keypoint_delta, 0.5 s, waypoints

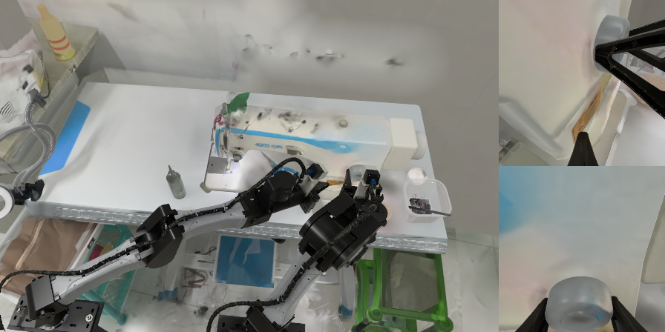R 298 855 554, 11 4 99, 99 4 -11, 57. L 216 914 556, 88 22 43, 44 0 -90, 0. Camera 931, 0 83 56, 100 0 0

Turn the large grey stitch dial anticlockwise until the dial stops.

R501500500520541496480465504 L500505500499504500498504500
